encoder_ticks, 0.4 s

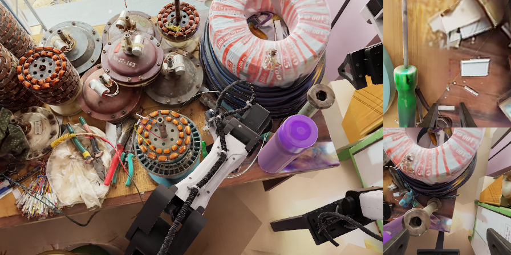R joints -12 78 99 -85 -5 -11, 275 -353 310, 45 -1 -89, 0 -100 1, 94. L joints -59 133 105 -57 -9 -63, 263 -73 13, 17 2 -99, 8 -100 0, 27. Camera 88 86 870, 31 -12 -94, -36 -93 0
1907,2931,3172,1082,1988,1919,94,1381,3566,3242,1396,1951,1333,27

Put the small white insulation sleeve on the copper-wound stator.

1907,2931,3172,1082,1988,1919,94,1382,3576,3239,1395,1951,1339,19
